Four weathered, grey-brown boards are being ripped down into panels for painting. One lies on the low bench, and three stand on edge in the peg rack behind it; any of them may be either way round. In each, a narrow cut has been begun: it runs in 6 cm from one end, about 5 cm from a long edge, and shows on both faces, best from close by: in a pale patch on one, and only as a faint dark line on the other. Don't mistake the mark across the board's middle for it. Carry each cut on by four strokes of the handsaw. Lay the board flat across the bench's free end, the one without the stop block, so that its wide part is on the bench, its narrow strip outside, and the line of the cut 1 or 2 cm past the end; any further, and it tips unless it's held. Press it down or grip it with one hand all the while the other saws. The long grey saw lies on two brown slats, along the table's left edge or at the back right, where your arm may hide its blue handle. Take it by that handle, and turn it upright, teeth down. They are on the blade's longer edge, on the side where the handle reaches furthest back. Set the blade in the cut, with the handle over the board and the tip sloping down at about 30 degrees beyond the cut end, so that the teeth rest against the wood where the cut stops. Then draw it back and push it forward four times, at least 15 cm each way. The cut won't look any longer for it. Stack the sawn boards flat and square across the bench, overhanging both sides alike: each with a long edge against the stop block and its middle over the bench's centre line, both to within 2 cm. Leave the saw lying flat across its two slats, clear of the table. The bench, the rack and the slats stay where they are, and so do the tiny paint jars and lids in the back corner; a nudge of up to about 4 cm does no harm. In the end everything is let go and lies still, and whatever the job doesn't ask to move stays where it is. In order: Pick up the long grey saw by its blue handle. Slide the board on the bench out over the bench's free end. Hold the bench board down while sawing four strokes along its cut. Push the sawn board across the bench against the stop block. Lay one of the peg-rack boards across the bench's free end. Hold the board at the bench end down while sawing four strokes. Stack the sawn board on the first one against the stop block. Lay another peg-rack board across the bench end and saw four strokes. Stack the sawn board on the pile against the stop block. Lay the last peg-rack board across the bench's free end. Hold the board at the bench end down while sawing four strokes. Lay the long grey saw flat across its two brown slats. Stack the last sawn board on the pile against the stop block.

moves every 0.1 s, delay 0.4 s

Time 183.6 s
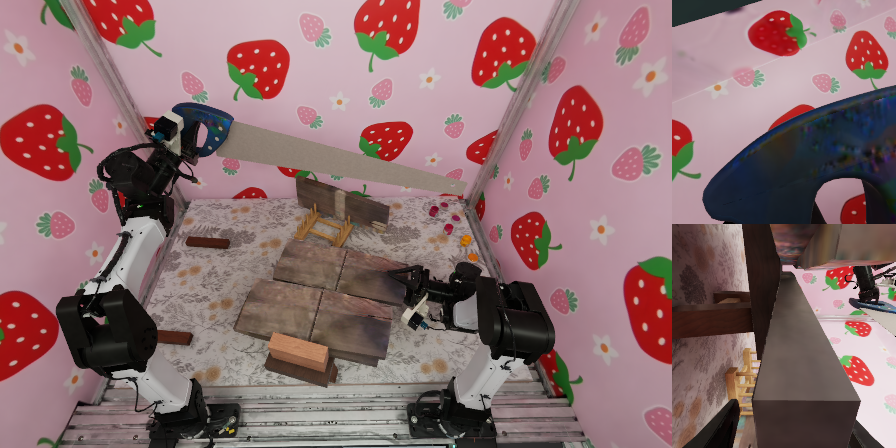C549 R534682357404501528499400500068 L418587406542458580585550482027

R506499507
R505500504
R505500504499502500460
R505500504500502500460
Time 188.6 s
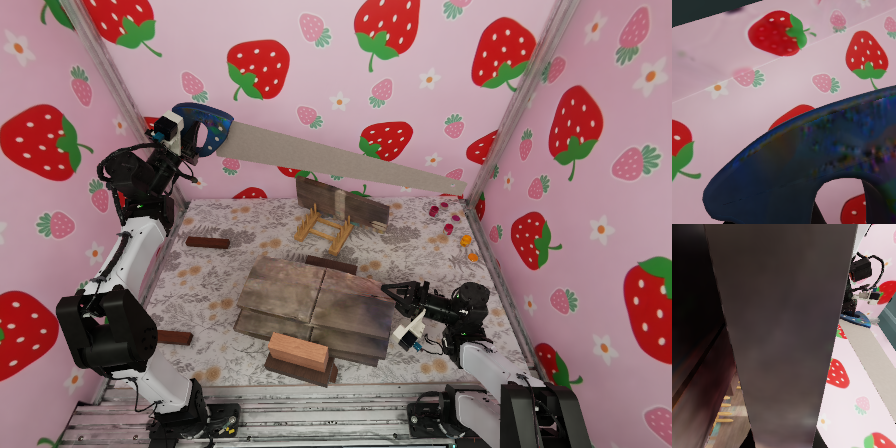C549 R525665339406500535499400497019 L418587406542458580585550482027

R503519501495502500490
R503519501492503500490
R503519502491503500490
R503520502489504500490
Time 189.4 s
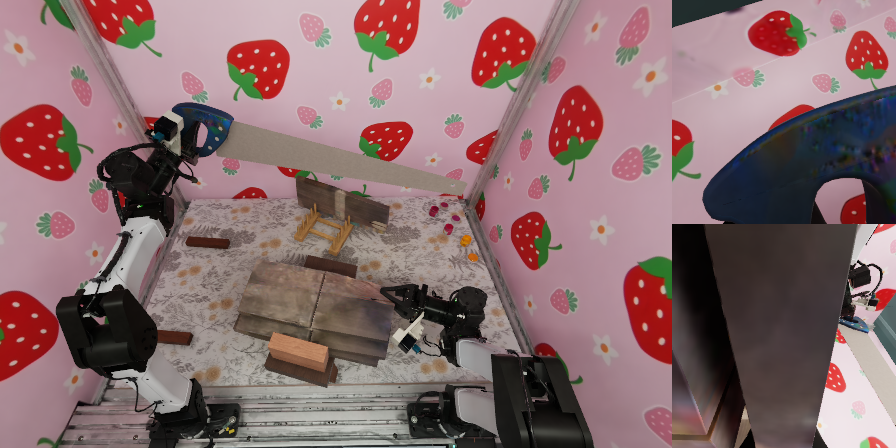C549 R525668339406498533500400492019 L418587406542458580585550482027

R501526502487502499508
R500506500
hold
R500496499
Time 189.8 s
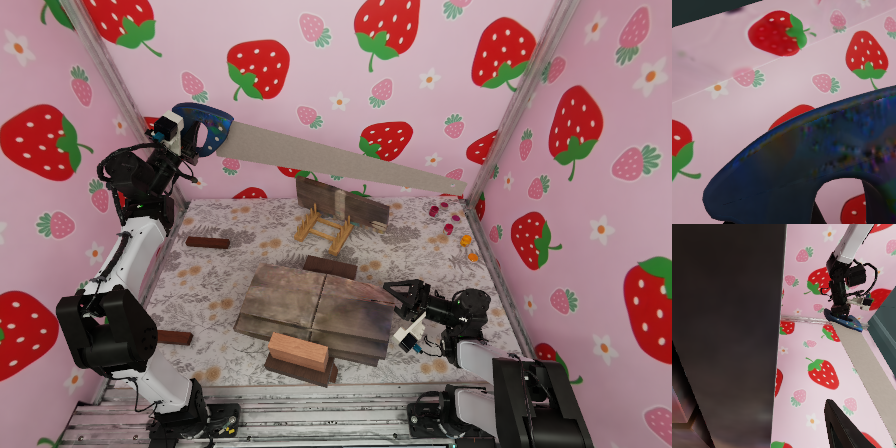C549 R526669339406498535500400494063 L418587406542458580585550482027

R500495499
R505493515502496500500
R511492531502493500500
R513493543498491501500
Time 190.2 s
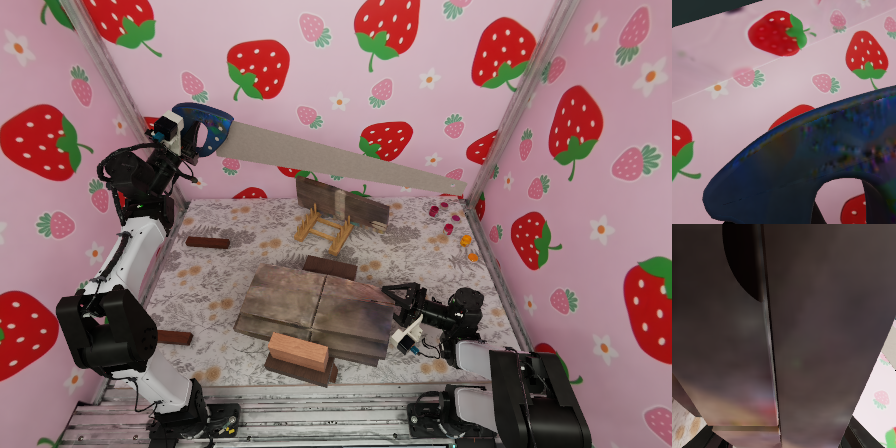C549 R526674339407502537499400504068 L418587406542458580585550482027

R512494543495490502500
R503498536486489503500
R496501534477490504500
R490504531469492504495
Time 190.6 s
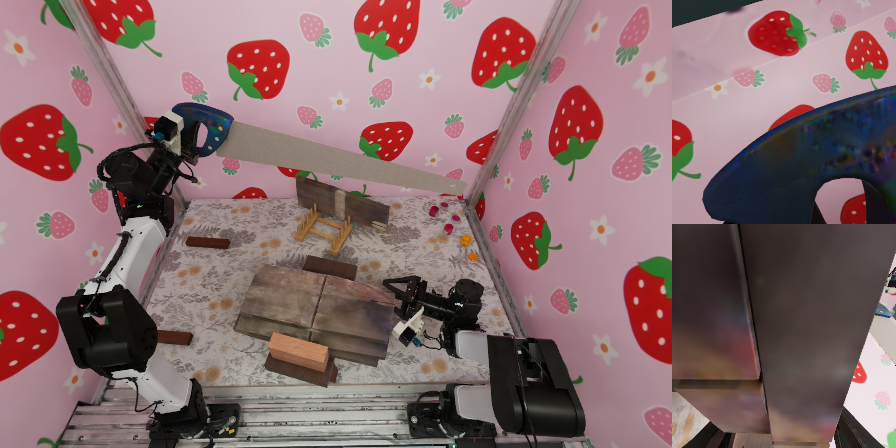C549 R528673346406502535499400503068 L418587406542458580585550482027

R485508528463493504495
R480511522459493503494
R480512521457495502500
R479512517455496500495
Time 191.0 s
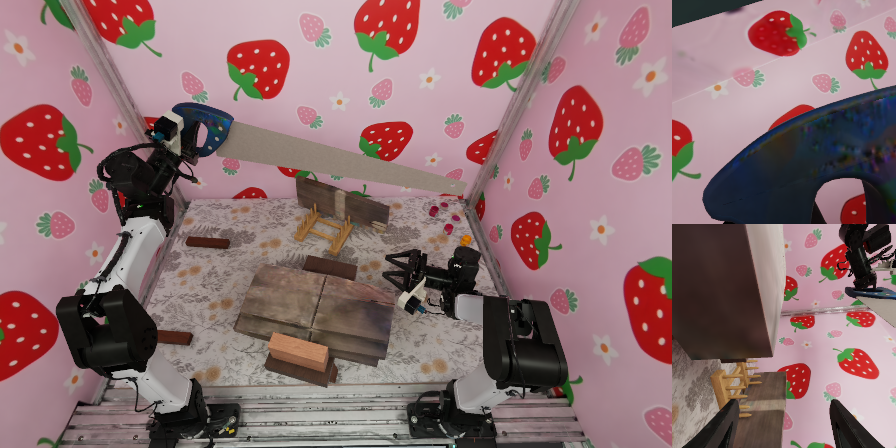C549 R530671361404504528500401513067 L418587406542458580585550482027

R479512513454496499500
R478512508454496497495
R478511503454496496500
R477510497453496495500
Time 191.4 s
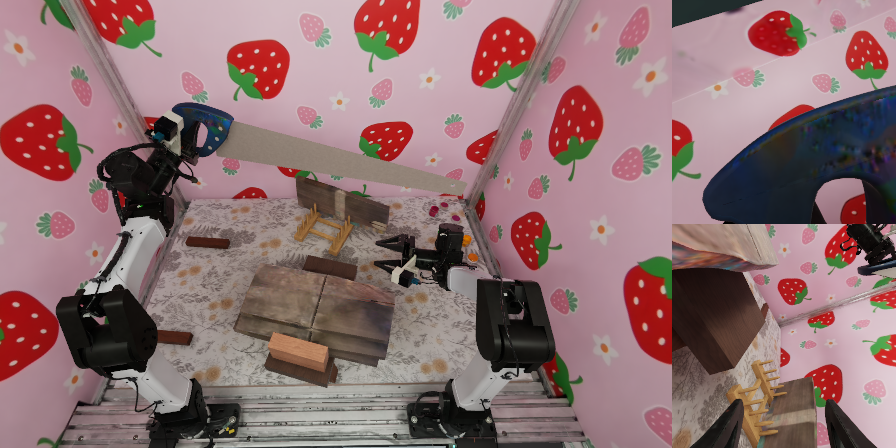C549 R525670371402509520500410543060 L418587406542458580585550482027

R477508492453496494500
R478506486453496493495
R479503483454496492495
R479501478455496492494
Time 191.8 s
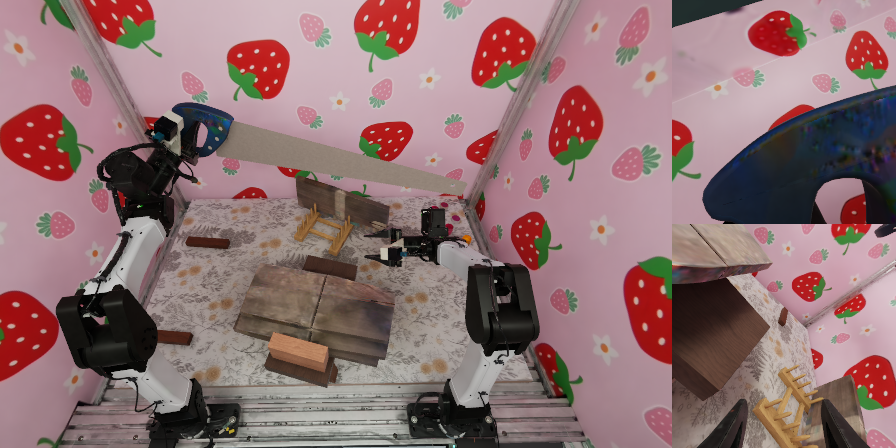C549 R518670376402518511495430572055 L418587406542458580585550482027

R479499475456496491500
R474502475462496492500
R471504478468497493500
R464509483476499495500
